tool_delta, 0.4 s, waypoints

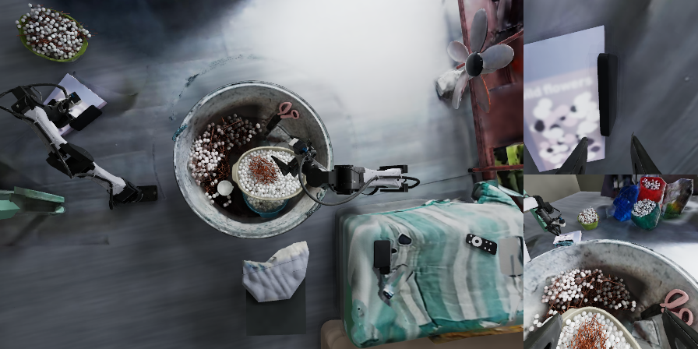R 123 1179 126, -71 37 61, 69 14 71, 89. L -719 1490 289, 20 97 11, 64 -4 -77, 37. Camera 1635, 4 100 3, 100 -4 0

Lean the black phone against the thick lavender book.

R500500500500500500501 L494510483503499501501
